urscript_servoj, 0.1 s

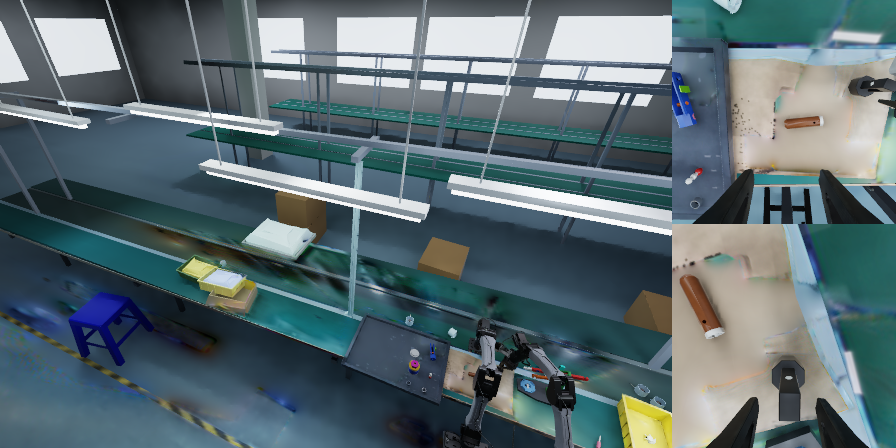R joints 18 128 114 -59 -14 -45, 465 1 105, 18 32 -93, 91 -42 3, 47. L joints -3 106 108 -75 3 2, 407 176 216, 28 -4 -96, -9 -100 2, 53. Camera -861 589 1754, 80 25 -54, 30 -95 0
servoj([0.3193, 2.2402, 1.9983, -1.0373, -0.2394, -0.7893]) # right
rq_move(125) # right
servoj([-0.0496, 1.8498, 1.8810, -1.3034, 0.0439, 0.0372]) # left
rq_move(108) # left

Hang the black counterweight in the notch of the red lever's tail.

servoj([0.3231, 2.2434, 1.9815, -1.0084, -0.2316, -0.7689]) # right
rq_move(121) # right
rq_move(107) # left
